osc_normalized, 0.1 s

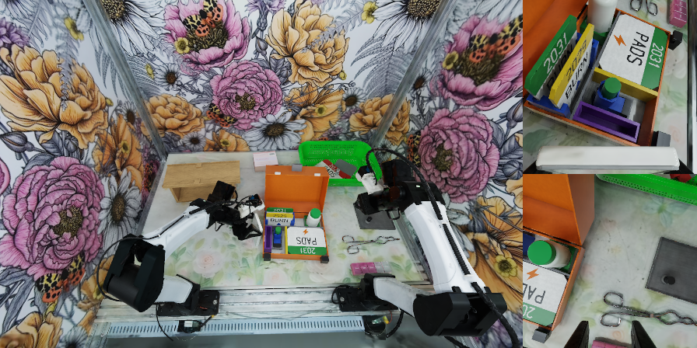R 251 -292 235, 45 12 -88, 26 -97 0, 33. L 230 76 138, 6 -75 -66, -95 -25 21, 82. Camera -155 65 881, 65 -2 -76, -2 -100 0

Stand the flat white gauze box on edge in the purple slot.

[0.000, 0.000, 0.000, 0.000, 0.000, 0.000, 0.28, -0.002, -0.027, 0.011, -0.058, -0.074, -0.062, 0.13]
